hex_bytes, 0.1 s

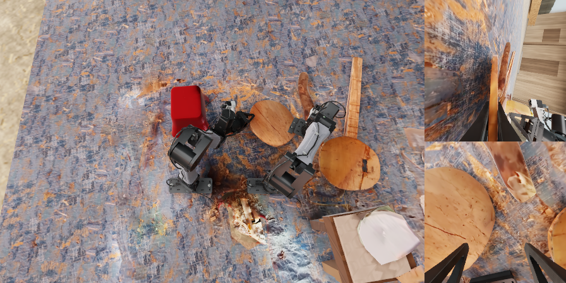R 323 1008 336, -1 97 23, 89 11 -44, 88. L 112 1035 430, 78 39 48, 34 -92 20, 11. Camera 1122, -7 96 29, 100 7 0

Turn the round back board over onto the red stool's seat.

89A82280A82985A79909E7E082975F7C086D801FFF
